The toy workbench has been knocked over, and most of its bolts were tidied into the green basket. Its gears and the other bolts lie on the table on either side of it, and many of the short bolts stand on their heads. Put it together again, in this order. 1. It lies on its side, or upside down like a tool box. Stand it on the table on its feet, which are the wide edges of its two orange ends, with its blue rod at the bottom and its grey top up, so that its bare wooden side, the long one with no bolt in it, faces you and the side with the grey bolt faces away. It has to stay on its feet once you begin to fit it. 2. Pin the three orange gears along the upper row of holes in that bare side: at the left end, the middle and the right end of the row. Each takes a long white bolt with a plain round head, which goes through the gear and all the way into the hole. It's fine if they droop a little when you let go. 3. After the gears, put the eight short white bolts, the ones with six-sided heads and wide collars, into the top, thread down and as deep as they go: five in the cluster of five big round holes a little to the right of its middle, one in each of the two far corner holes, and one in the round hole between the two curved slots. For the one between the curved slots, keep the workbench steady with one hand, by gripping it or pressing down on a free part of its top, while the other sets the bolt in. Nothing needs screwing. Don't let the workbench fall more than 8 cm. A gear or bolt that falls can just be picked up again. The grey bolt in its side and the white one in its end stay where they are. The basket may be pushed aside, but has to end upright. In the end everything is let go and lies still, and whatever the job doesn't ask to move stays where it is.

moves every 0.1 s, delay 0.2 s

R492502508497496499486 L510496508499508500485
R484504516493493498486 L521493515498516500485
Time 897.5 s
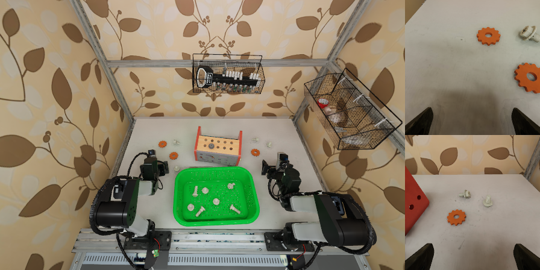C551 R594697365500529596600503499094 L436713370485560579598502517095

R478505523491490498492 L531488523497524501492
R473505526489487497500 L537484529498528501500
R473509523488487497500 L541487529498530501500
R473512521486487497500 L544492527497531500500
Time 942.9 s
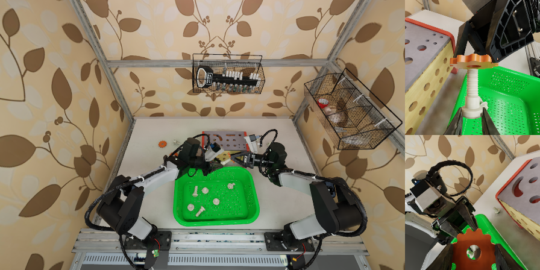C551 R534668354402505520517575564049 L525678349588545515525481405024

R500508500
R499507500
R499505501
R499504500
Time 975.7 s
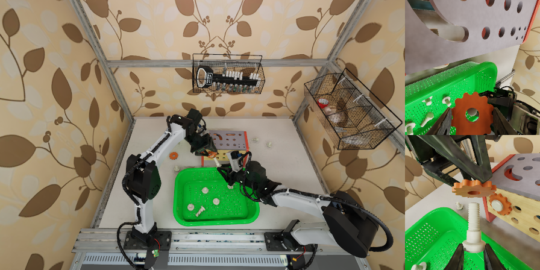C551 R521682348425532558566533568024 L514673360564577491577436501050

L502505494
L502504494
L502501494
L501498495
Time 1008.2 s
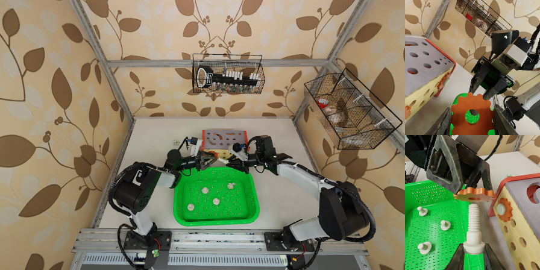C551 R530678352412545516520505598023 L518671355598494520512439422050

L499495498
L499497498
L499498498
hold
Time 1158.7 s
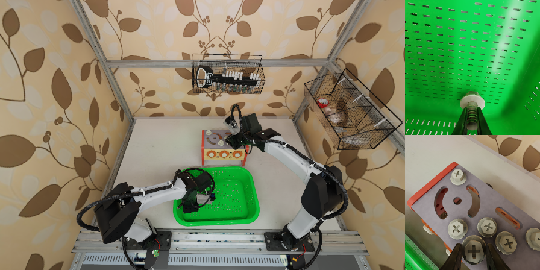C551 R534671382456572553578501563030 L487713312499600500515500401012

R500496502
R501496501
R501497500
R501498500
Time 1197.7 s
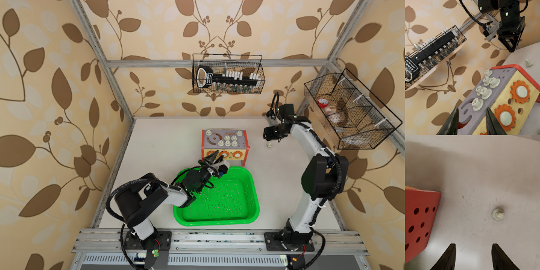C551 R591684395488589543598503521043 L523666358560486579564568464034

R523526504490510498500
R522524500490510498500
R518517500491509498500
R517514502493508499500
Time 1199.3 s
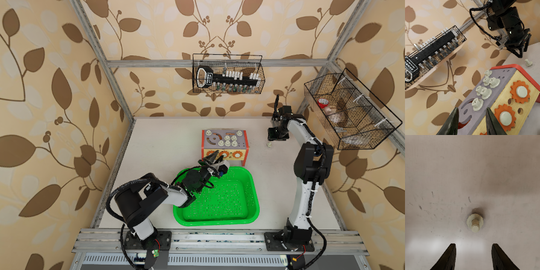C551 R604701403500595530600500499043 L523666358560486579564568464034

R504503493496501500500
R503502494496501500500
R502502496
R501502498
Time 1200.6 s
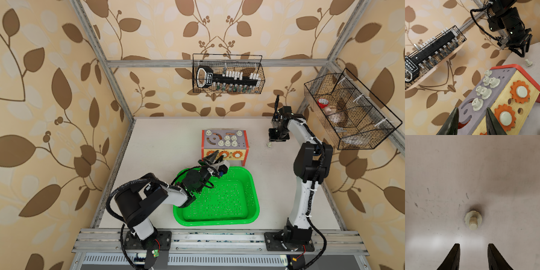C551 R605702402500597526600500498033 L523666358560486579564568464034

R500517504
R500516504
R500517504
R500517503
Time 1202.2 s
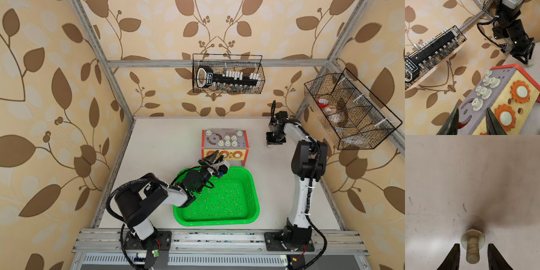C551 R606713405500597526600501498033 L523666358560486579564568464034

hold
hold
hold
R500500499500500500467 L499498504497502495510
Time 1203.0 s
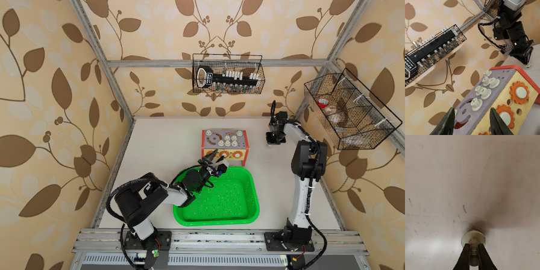C551 R606713405500596527600501498011 L522666359560486579566564461043

R495470495502501501490 L501484505495507484500
R493456492502502502490 L502483505496507485500
R494455493503502502490 L502484504498506488500
R488447495510505506490 L501482506497506486500
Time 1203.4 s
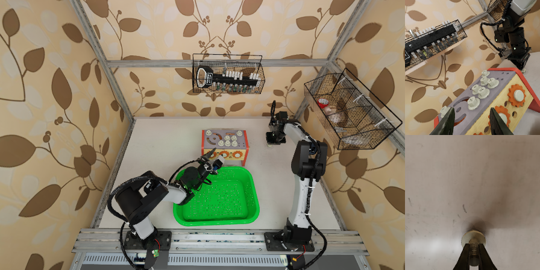C551 R605713404500597525600501497011 L521667361562487577571552452043

R481444497517509510490 L501481507496507484500
R474446495521511514490 L500480508495508482500
R471448499524512517490 L500479508494509481500
R467450505525511519490 L500479508494510481500
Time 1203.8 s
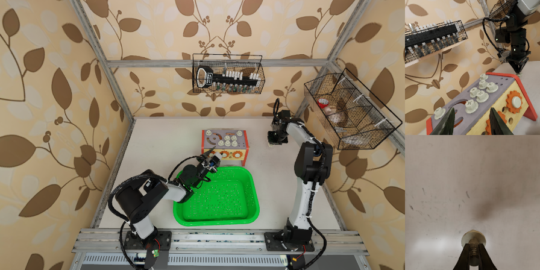C551 R604705399498596528599505491011 L521666363564485575573541446043

R465451508526510521490 L501479508494511481500
R465450509525509523490 L501480508493511482500
R465448508525509524490 L501480507493511482500
R465445508525507525490 L501480506493511482500
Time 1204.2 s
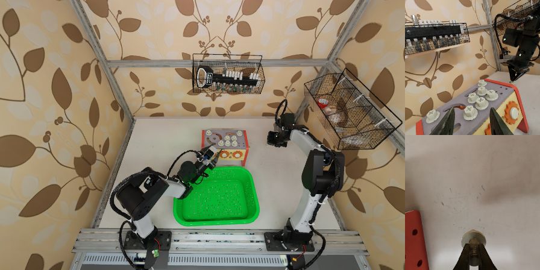C551 R597698395488589544595523480011 L520664366567482572574524438043

R463444507525506525490 L500480507493511482500
R462443506525504526490 L500481507492511483500
R462442505524503527490 L500480507492511483500
R463441503523501528490 L500480507492512484500
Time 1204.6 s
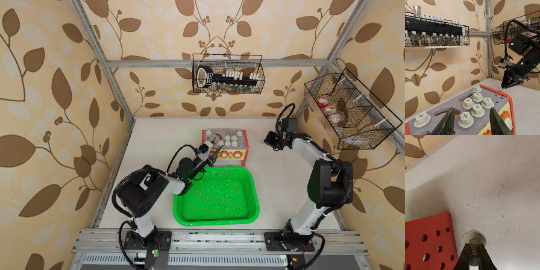C551 R589691393476577559586545476011 L520662368570479569571506430043

R463439502523500529490 L500481507492512484500
R462437501522498529490 L499482507492512485500
R461436499522496529490 L500482507492512485500
R460434498521494529490 L500481507492512485500
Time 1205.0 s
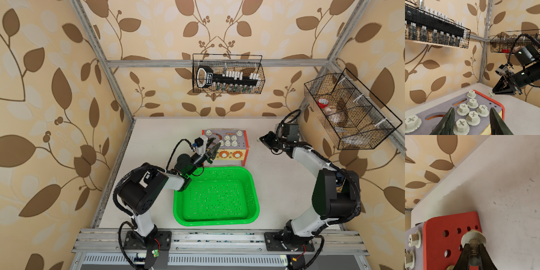C551 R580684391463562570571567478011 L519659371572476565564488424043

R461434495521493529490 L500481507492512485500
R460433493520491529490 L499481507491512486500
R461432491519489529490 L499482507491512486500
R461431490519487528490 L498482507491513487500
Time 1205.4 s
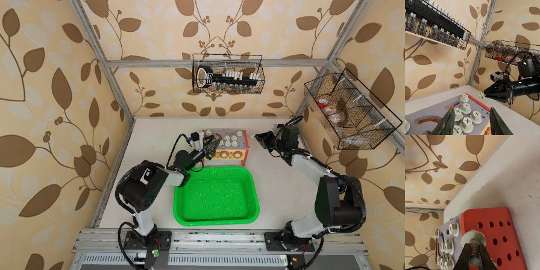C551 R571675390449542575550585486011 L519657374575474560554471421043

R461430487518486528490 L499483507491513487500
R460430484517484527490 L499484507490513488500
R460430482516482526490 L499483507490513488500
R461432480515480525490 L499482507490513488500
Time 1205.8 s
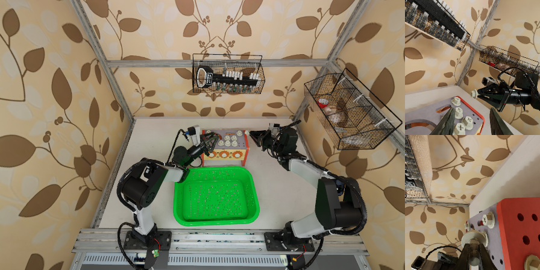C551 R561666388435521573526596495011 L519655376578471556541455420043

R462437479514479523490 L498484508490512489500
R459452480511477521490 L498485508489512490500
R458462481510476519490 L498485507489512490500
R468467485510481514490 L499487505493509493500
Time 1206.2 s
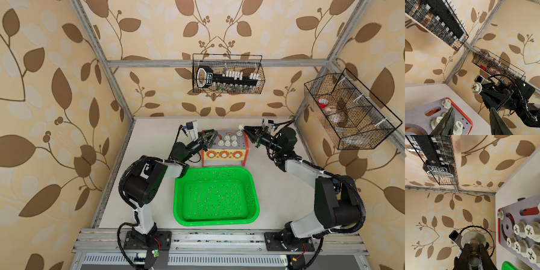C551 R550653384422499562503600504011 L518652379581469551526442423043

R475471488511485511490 L503491503495507495500
R480472490513489509490 L506493502497505497500
R481477491513490508490 L507494502498504497500
R482483492512491507490 L507493502499503498500
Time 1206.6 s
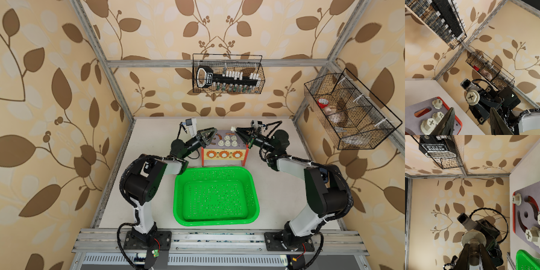C551 R541653382413489548489599501011 L518650380583468547515433427043

R485482492511493506490 L506494502499502498500
R487479493512494505490 L506494502
R488478493512495505490 L507494502500502499500
R488480494512495504490 L507495502
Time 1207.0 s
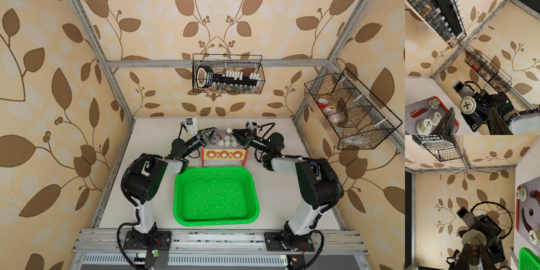C551 R537656381411485542483599500011 L519650381583468545512431429043

R488483494510495504490 L506495502500501499500
R489483495510495504490 L506496502
R491481495510496503490 L505496502
R494480495510497503490 L504496503
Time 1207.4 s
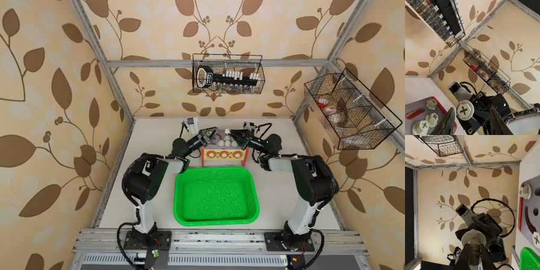C551 R534656381410482539481598501011 L520649381584468544511430429043

R495479494510498502490 L503495503
R495479495510498502490 L503495503
R495481495509498502490 L503495502
R495481496509498502490 L502497502
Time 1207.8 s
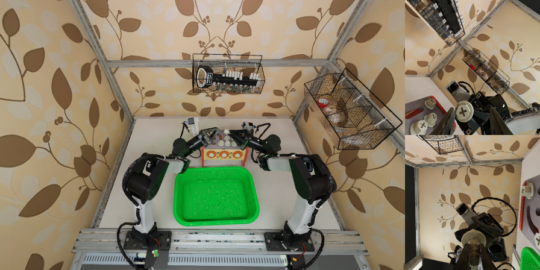C551 R534656381409480538480598502011 L521649381584468544510430429043

R496484496508499502490
R498490497505499501490
R499496499
hold
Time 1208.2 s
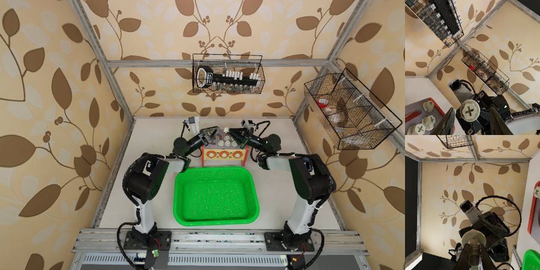C551 R533652380409476535478597508011 L521648381584467544510430429043

hold
hold
hold
hold
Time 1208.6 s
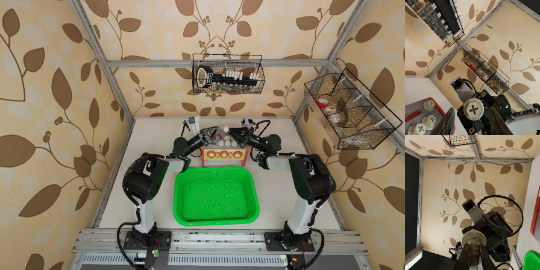C551 R533651380409476534478597510011 L522648381584467544510430429043

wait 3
L505500500500501500500
L509501499
L512502499
L510503498
L508503500
L507502501499500500500
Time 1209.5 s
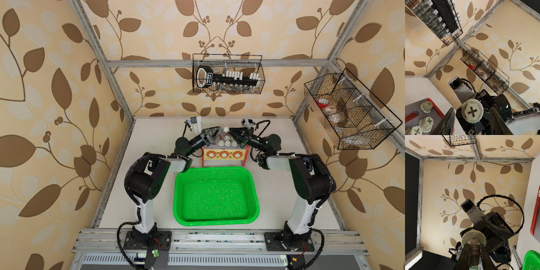C551 R533651380409476534478597510011 L524649381584467542509431428043

L508502501
L509502500499501500500
L508502499
L505502500
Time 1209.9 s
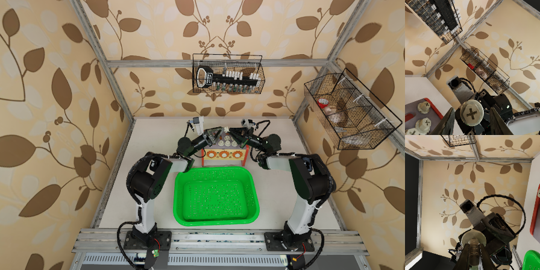C551 R532651380409476534478597509011 L527649380585467542509431429043

L502501500
hold
hold
L501501500499500501460
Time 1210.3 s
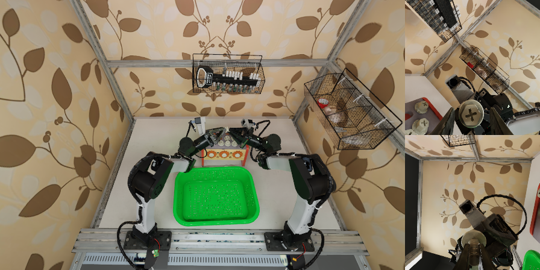C551 R532651380409476534478597509011 L528649380585467541508430429043

L501501500499500501460
L501500500500500500470
L501500500500500500470
L501500500500500500470
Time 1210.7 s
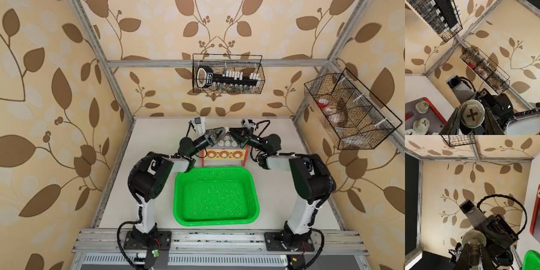C551 R532651380409476534478597509011 L528650380585468542508430429031

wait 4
R500500500500500500524
R500500500500500500524
R500501500500500500519
hold
L497500501
L497500501
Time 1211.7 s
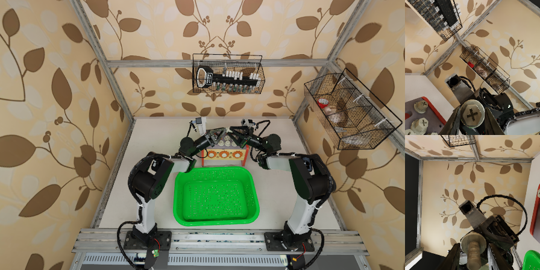C551 R532651380409476534478597509034 L529650380585468542508430429031

R514505498501503498500 L498500500
R529509497501505496500
R530511495501505495500
R526507497503508490500 L487499503500497504490
R514502496506510486500 L475496507500493508490
R509502497507510481500 L476499508500489514490
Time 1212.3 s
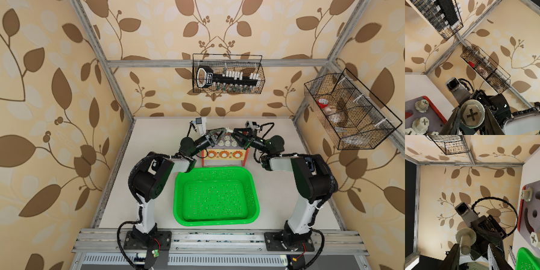C551 R539656381410480539482598508034 L529650380585469542509430429031

R509507500506512479500 L483497504500488518490
R510515504504512476500 L493499500501488521490
R511519507502511475500 L496507502500488524490
R511517507503508474500 L496513504498488527490
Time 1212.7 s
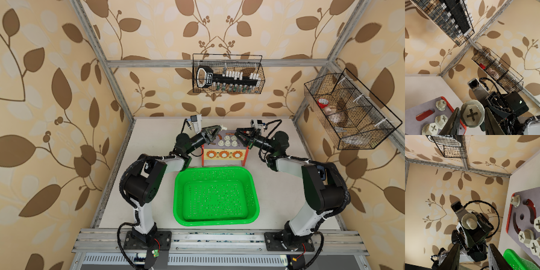C551 R542655381411491545498599516034 L523650384583478551524432431031

R511513506504506473500 L496514506498489528490
R511511504504504473500 L495508506499491528490
R511511501503502472500 L494503504501492528490
R511511499502499472500 L493502502501494528490
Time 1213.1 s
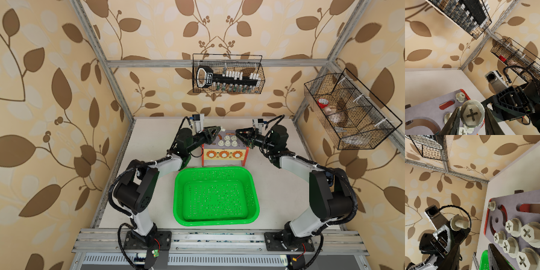C551 R543661384415511552523596516034 L522654387580499560548440436031

R511511498502497472500 L493503500500495529490
R511511497501495473500 L493503499500497529490
R511514496500493473500 L493503498500499529490
R511520496498491474500 L492504497500500529490
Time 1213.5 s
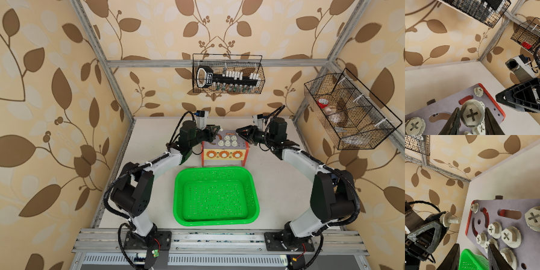C551 R545662386421531552547586520034 L521657390573520565566455439031

R511526496496490474500 L491505497499501529490
R509531493495489477500 L492509498498502530490
R507533491495488480500 L492515498496503530490
R506536489495491486500 L493523498494504530490
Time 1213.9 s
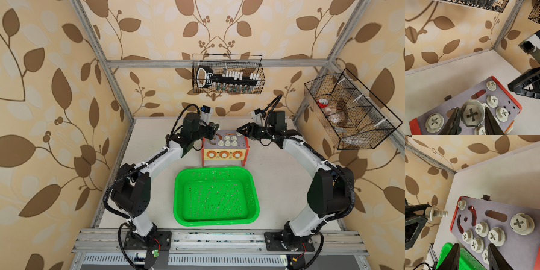C551 R547664388426549547564572526034 L519655391565536567575476439031

R505535490495495491500 L493528496492505528490
R504528491496497495500 L493525495493504524490
R504526490494499496500 L495524492493504517490
R504524490493500497500 L497523491494503512490
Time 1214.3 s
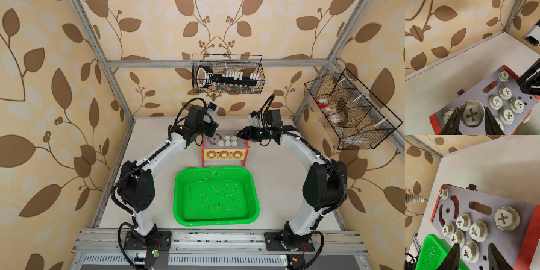C551 R549672387431560540572564529034 L518657394556552564577494437031

R504523489492500497500 L499520492494502508490
R504522488492500498500 L500516494495502505490
R504521488492500498500 L501512494496502504490
R504523488492500498500 L502509495497501503490
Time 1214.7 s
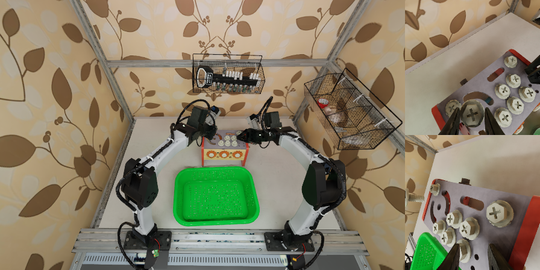C551 R550676387432563539573562527034 L517664393551562560576501435031

R505526487491501497500 L502509495497501502490
R505528486490501497500 L503510495496501502490
R505528486489501497500 L502508496497501502490
R505528486489501497500 L501506496497501501490
